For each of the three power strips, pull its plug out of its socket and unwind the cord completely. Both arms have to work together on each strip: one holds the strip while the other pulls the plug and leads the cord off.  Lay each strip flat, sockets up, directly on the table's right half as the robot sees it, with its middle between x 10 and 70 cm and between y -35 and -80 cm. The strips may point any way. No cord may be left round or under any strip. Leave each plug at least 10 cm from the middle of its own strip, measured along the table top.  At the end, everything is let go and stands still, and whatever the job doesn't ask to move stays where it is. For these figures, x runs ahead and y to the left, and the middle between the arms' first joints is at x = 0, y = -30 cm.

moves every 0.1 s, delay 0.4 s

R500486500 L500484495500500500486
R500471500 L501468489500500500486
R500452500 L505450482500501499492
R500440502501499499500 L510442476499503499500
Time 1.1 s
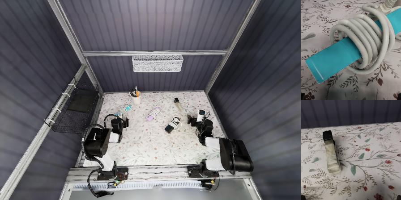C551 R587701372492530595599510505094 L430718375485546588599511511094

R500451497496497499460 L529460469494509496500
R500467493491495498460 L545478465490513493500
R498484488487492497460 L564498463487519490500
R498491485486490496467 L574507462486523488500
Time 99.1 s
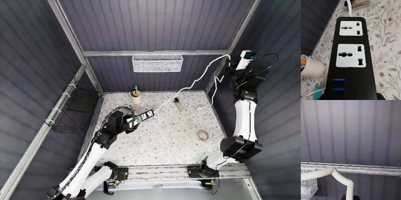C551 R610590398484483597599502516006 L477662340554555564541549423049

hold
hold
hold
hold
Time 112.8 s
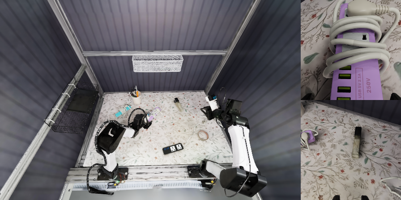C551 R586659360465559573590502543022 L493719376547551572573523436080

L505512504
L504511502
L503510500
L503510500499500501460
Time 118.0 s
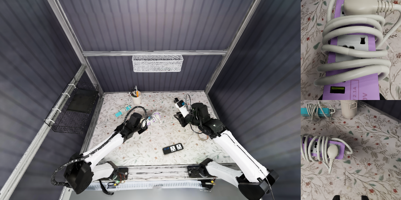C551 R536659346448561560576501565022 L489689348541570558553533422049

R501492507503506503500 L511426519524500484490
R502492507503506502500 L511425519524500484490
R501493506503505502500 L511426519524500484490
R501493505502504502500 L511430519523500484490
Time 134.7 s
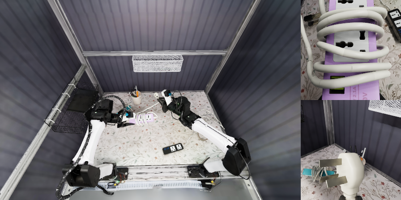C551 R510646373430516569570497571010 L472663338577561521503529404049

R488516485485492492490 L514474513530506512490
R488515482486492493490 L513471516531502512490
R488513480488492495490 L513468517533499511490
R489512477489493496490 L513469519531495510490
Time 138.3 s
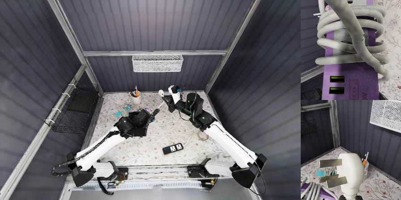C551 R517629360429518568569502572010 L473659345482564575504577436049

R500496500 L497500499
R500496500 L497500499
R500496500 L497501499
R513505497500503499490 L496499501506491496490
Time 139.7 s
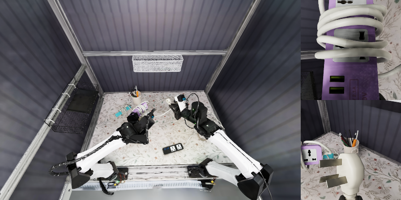C551 R530648358437529572576504565010 L471658345477547585536585463049

R492530527504498499490 L524481504510540463490
R491519528504497499490 L531481499504549467490
R491511529505497500490 L537483493501557472490
R493500531505497500490 L542487487496563479490
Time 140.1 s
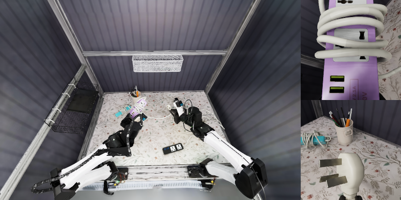C551 R532668361440536572578504563010 L468656344497532595563574477049

R493489535506498501490 L543491481493569485490
R495474539507498501490 L540494477490571493490
R497467540507498501490 L536490472489572498490
R499459540505498501490 L531486468492569506490
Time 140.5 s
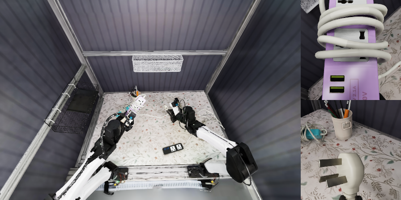C551 R529679369439538570576504564010 L466653346532526591574553459049

R500457539503498501490 L527492464493564511490
R502451533501498500490 L522498460498553516490
R504447527500499500490 L516507458501542520490
R505441515500499501490 L510512462504530524490
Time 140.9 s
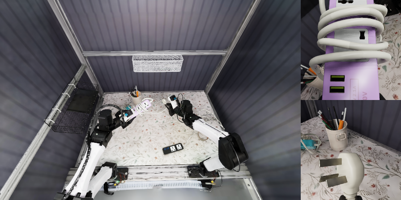C551 R527673382438533571576503565010 L471654348568536564549543424049

R506437507501499502490 L506513471508521527490
R503437495502499504490 L501515481511510529490
R501439488503499506490 L498516490514503531490
R500445477504499508490 L494512497517495531490
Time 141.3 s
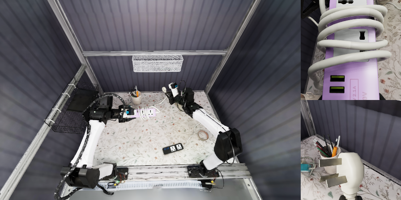C551 R526652394437525573576501565010 L476652343578554530500549413049

R501443468506499509490 L492509502519489530490
R501440457508499509490 L489509507518482528490
R504437452510500510490 L488512512516476526490
R509446454509501508490 L486512516513470522490
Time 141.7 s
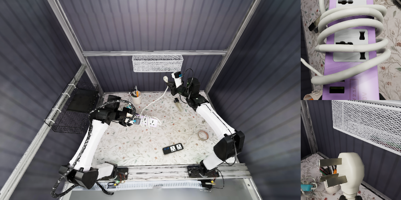C551 R526630395435515574575500566010 L478657337561573531472556422049

R513460459506503507490 L485510518512466519490
R520480467503505504490 L485507518511462513490
R525493473500507502490 L486508517511460509490
R535505477498509500490 L486505515512459503490
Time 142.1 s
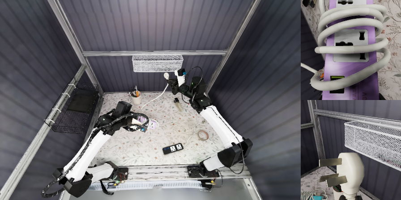C551 R525614384432504573573501568010 L477659337532579552462561431049

R544510479497511498490 L486500512514458498490
R554524480494512496490 L486495511517459491490
R560533482492513494490 L488492510520460486490
R559548483488513492490 L488490509524464481490
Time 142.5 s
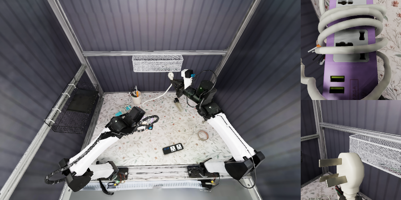C551 R529607373433497574574501567010 L475661341501575566474564428049

R556558485486511491490 L490489508527468477490
R548572488484509490490 L492489507529475473490
R542582492483507489490 L493490506531481470490
R527589498485504490490 L496485505531490466490
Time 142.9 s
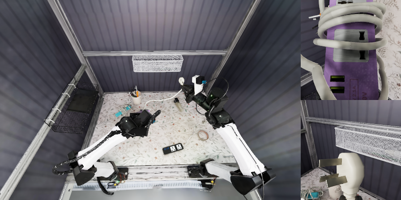C551 R546613367443502582582502557010 L473660344480564574504576435049

R517592503487502491490 L500480506531497463490
R504586511492499493491 L505479506527507460490
R498575520497498494491 L510479506523516460490
R491560531501497495491 L516480506516527460490
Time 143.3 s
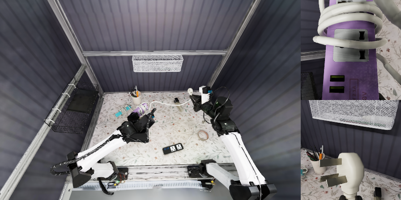C551 R562635365454519587589504546010 L471659345476549584534585459049

R486549537504496496491 L522480504512536462490
R489522527507497497491 L526481504509531473490
R496501516509499498491 L530485501507525483490
R502487506509501498491 L530488500505518491490
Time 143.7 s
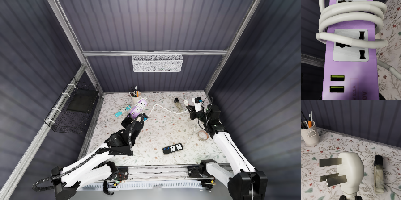C551 R563667369456536582589507545010 L468656344495534594561575476049

R502488503507501498491 L523494500503513495490
R502494500504500498491 L516497501502509496490
R502496499502500498491 L512498502502506497490
R501498498 L510498502502505497490
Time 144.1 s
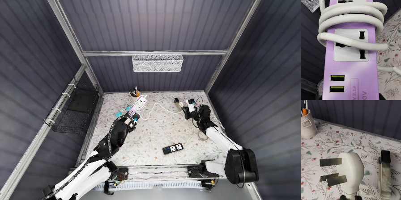C551 R560679376454537581588506548010 L469652345521525595573561468049

R501499498 L506498501502503498490
R501499498 L503497501
L500497501
R500502499 L499498501
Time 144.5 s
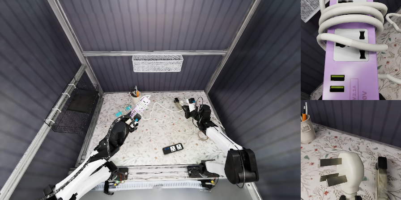C551 R560677377454534582588503548010 L473652344529523593572559463049

R500503499 L498500501
R501504499 L498501501
R501504499 L498501500
R500503499
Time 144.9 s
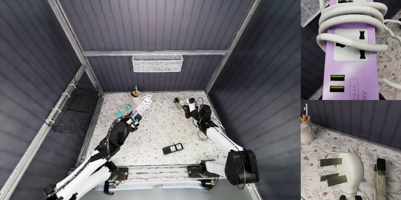C551 R560675377454533583588501548010 L474651344532521592572558462049

R500502500
hold
hold
hold
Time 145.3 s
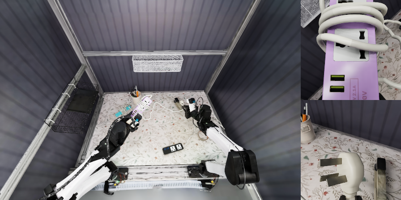C551 R560676377454534582588502548010 L474651344532521592572558462049

R494509515500499500491 L501500498498514495490
R488517530500498500491 L504499495496530489490
R485514543 L509498490492543488490
R486501550502498500491 L523496480490555489490
R496472546507500501491 L535495472489562495490
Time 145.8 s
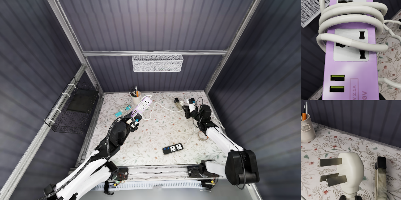C551 R560677377454534582588502548010 L474651345532521592572558461049

R504455541509501501491 L536492467488564500490
R515442528508503501491 L532492464490560507490
R523439519505504502491 L525497460492554513490
R528432510503505503491 L519503459495546519490
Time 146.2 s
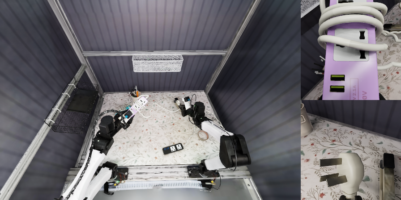C551 R557685387453540579587504549010 L468653348554525580566547441049

R528420503503504503491 L513510460497538523490
R518404498508502505491 L509516461500528528490
R510396495511500507491 L506518464504521532490
R494404493512497510491 L501521471508512538490
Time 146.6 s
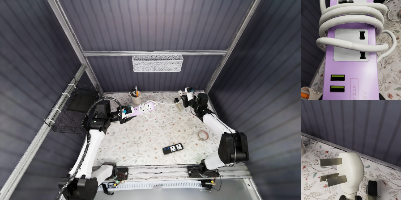C551 R561667397456531584589501546010 L474651347581539543523547415049

R482413494512495511491 L495524481512504542490
R469426495512493511491 L490526488513496545490
R459432497512491511491 L484522492516490546490
R458445497510491510491 L479519497515483544490
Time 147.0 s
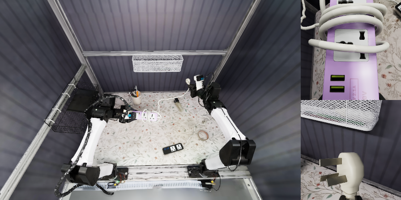C551 R567637398458520589590498543010 L478654341575560528486555418049

R463453499509492510491 L475519502514478541490
R479463489508495508491 L473517505511472536490
R492466481507498508491 L473515506509468531490
R511474472506503506491 L475512506507464523490
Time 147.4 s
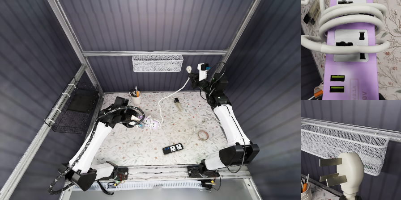C551 R558611395451502587587499549010 L480661338545580539459558429049

R523475463506505505491 L476507504507462517490
R538484462505508503491 L477497503510460507490
R550492468503510501491 L479489502514459500490
R558512478498512499491 L480485501519460492490
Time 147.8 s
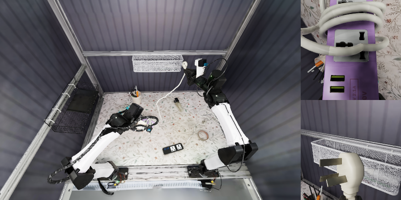C551 R551603392446495584584502554010 L478665340509582556456554428049

R559527485494512498491 L482484501522461488490
R558544491489511497491 L484482501527464483490
R557554495486510496491 L485481502531466479490
R547564498483509495491 L487478502533474476490
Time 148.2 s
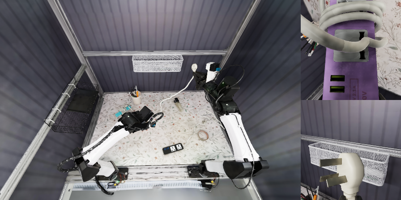C551 R563600380454492588588501547010 L475667344484576563480560422049

R537570499480509494491 L488471502535480473490
R514582499474510494491 L491463502530491474490
R498591498468513494491 L497458503524501476490
R482601496462516493491 L504457504515511480490
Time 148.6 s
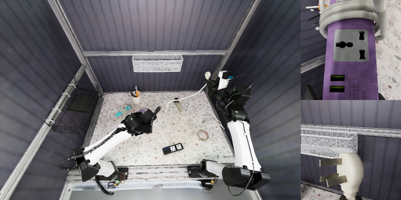C551 R584613377469503595595503531010 L474663346476564573516577438049

R474608494458519493491 L509460504509519484490
R478612494458522493491 L512466504504524487490
R485618496458525493491 L516471502501528489490
R496613496467523494491 L519474500500529490490
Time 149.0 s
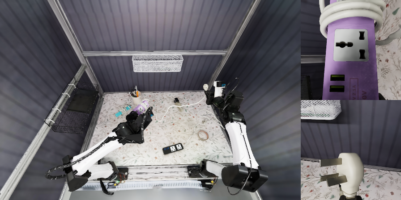C551 R588639378479531593598506520010 L472654346485548587542582462049

R502601495477519495491 L522474498500529490490
R507585497488514497491 L523470495501528489490
R507571505498510499491 L521465494502527488490
R504557511504506500491 L519464493503524489490
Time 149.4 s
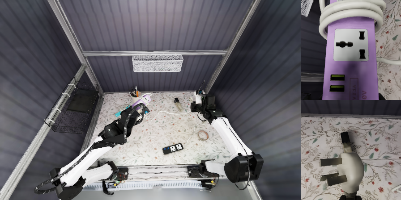C551 R575673376492567573600504507009 L472644349508544590547578458049

R502550513506504500491 L517466492504521490490
R501536516507503501491 L516472491504518491490
R500528516507503501492 L514477492503515493490
R500521514506503501492 L511478493503512494490
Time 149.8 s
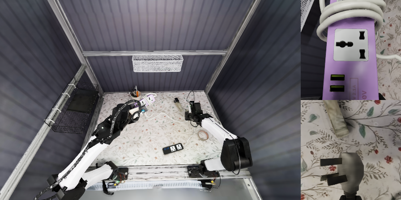C551 R576704371503581558600499495009 L476640350530545584543573446049

R501519511505503501492 L510477494503510494490
R502513508504503500492 L508480495503507495490
R502508506503502500492 L507484496502506496490
R502504506502502500492 L506487496502504497490
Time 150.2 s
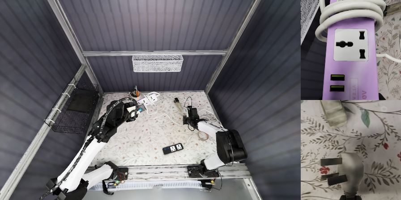C551 R576718372504580559600499494009 L478636349543543579540570441049

R502503505 L505487497502503498490
R501505503 L504487497502503498490
R501505502 L504489497502503498490
R502505501 L503494498
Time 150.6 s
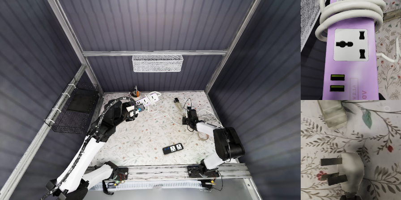C551 R576721374504579562600500494009 L479634348548541578539569439049

R502503501 L502499499
hold
hold
R500500500500501500537
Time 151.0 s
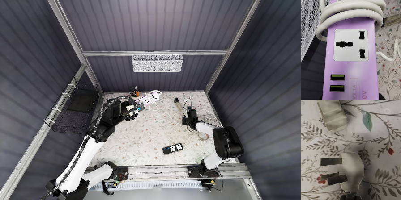C551 R576721374504578562600500493009 L480631348551538577539570440049

R500499500500500500537
R500499500500500500526
hold
hold
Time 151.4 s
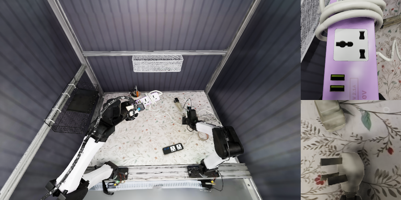C551 R576722375505578562600500492014 L480631348551538577539570440049

hold
hold
R498487489
R497474479
